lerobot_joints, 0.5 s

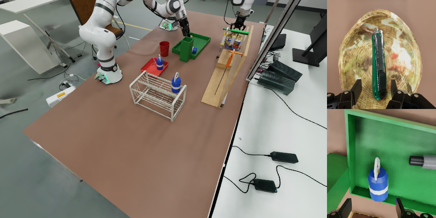R joints 91 48 -33 -81 -8 129 -115, 375 136 129, 49 -9 -87, -12 98 -17, 80. L joints -2 43 -4 -80 2 123 -98, 729 493 100, -1 0 -100, 100 6 -1, 54. Camera 814 -1087 757, -30 51 -80, 87 50 -1
{"right_j1.pos": 91.2, "right_j2.pos": 48.0, "right_j3.pos": -32.5, "right_j4.pos": -80.9, "right_j5.pos": -7.8, "right_j6.pos": 129.2, "right_j7.pos": -114.8, "right_grip.pos": 90, "left_j1.pos": -1.6, "left_j2.pos": 42.6, "left_j3.pos": -3.6, "left_j4.pos": -79.9, "left_j5.pos": 2.4, "left_j6.pos": 122.5, "left_j7.pos": -97.7, "left_grip.pos": 61}

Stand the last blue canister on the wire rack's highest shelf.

{"right_j1.pos": 90.0, "right_j2.pos": 48.5, "right_j3.pos": -30.1, "right_j4.pos": -82.3, "right_j5.pos": -11.0, "right_j6.pos": 131.8, "right_j7.pos": -114.3, "right_grip.pos": 90, "left_j1.pos": -1.6, "left_j2.pos": 42.6, "left_j3.pos": -3.6, "left_j4.pos": -79.9, "left_j5.pos": 2.4, "left_j6.pos": 122.5, "left_j7.pos": -97.7, "left_grip.pos": 60}
